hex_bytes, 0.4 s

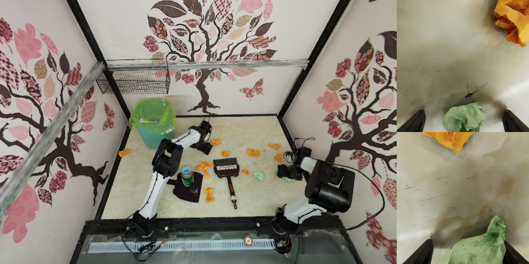R 482 873 388, 4 97 23, 98 0 -18, 70. L 11 874 566, 11 97 21, 86 1 -51, 82. Camera 888, -1 77 63, 100 1 0

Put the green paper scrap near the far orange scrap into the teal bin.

7ED7FC82C8027E1801B147EB8048428197F58038F4
